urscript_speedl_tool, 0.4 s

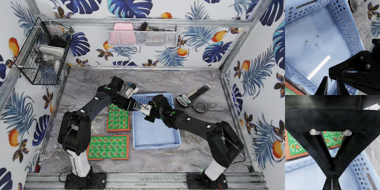R 13 853 457, -66 61 44, 30 -33 90, 2. L -13 840 462, 74 67 0, 60 -66 -45, 16. Camera 981, 2 84 55, 100 -2 0

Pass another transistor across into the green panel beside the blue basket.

speedl(in_tool([0.000, 0.000, 0.000, 0.00, 0.00, 0.00]), a=5) # right
rq_move(255) # right
speedl(in_tool([0.001, 0.000, 0.000, 0.00, 0.00, 0.01]), a=5) # left
rq_move(226) # left
